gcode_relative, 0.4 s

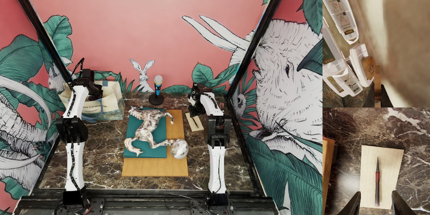R 509 -279 61, 15 6 -99, 32 -95 -1, 46. L 597 329 139, 48 -4 -87, 87 -11 49, 7. Camera -123 -61 900, 64 0 -77, 1 -100 1

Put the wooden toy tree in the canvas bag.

T1 G91 G1 X-0.9 Y-0.1 Z-1.1 A0.0 B0.2 C0.0 S45.0
T2 G91 G1 X0.4 Y-3.6 Z-9.6 A-0.7 B1.1 C-0.9 S0.0
